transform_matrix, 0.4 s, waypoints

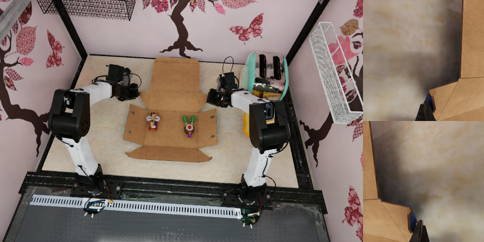R 443 -160 56, 49 34 -80, -1 -92 -39, 0. L 446 205 60, 48 -36 -80, -2 -91 41, 0. Camera -184 -35 915, 50 1 -87, 6 -100 2
right matrix: 0.872 -0.006 0.490 0.443 -0.198 -0.919 0.342 -0.160 0.448 -0.395 -0.802 0.056; gripper: 0.000
left matrix: 0.875 -0.020 0.484 0.446 0.181 -0.913 -0.365 0.205 0.449 0.407 -0.795 0.060; gripper: 0.000

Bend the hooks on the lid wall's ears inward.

right matrix: 0.864 0.001 0.504 0.447 -0.204 -0.914 0.352 -0.154 0.461 -0.407 -0.789 0.065
left matrix: 0.866 0.002 0.499 0.447 0.204 -0.914 -0.351 0.201 0.456 0.406 -0.792 0.065
